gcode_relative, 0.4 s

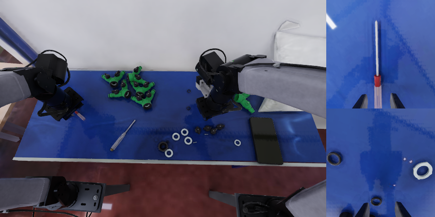R 294 -131 30, 5 2 -100, 38 -93 0, 32. L 276 364 38, 13 19 -97, 82 -58 0, 29. Camera 58 0 549, 43 6 -90, 7 -100 -4

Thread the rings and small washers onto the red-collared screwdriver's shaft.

T1 G91 G1 X0.9 Y0.9 Z-0.3 A0.2 B-0.2 C0.3 S30.7
T2 G91 G1 X-0.1 Y-0.2 Z0.1 A0.1 B0.1 C0.0 S27.9
